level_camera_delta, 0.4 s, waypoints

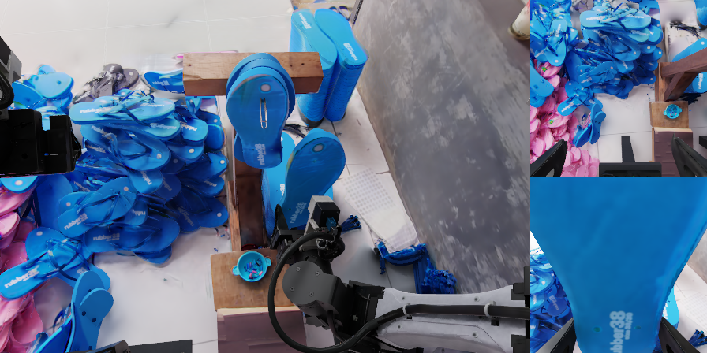R 91 569 230, -12 22 97, 98 15 9, 70. L -268 371 222, -5 89 45, 99 -1 12, 92. Camera 951, 5 88 46, 100 -5 0

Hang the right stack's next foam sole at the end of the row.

R437437502520510495460 L500500500500500500501
